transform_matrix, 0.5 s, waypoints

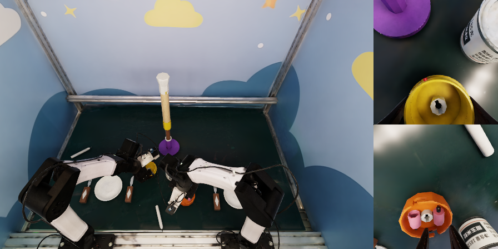R 186 -54 59, 6 6 -100, 46 88 8, 26. L 305 107 30, 29 -44 -85, -84 -55 -1, 77. Camera -125 -53 885, 64 -2 -77, -1 -100 2
right matrix: -0.884 0.463 0.058 0.186 0.466 0.882 0.064 -0.054 -0.022 0.084 -0.996 0.059; gripper: 0.026
left matrix: 0.464 -0.836 0.293 0.305 -0.712 -0.548 -0.438 0.107 0.527 -0.006 -0.850 0.030; gripper: 0.077

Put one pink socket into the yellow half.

right matrix: -0.885 0.465 0.016 0.186 0.465 0.885 0.010 -0.052 -0.010 0.016 -1.000 0.037; gripper: 0.022
left gripper: 0.066
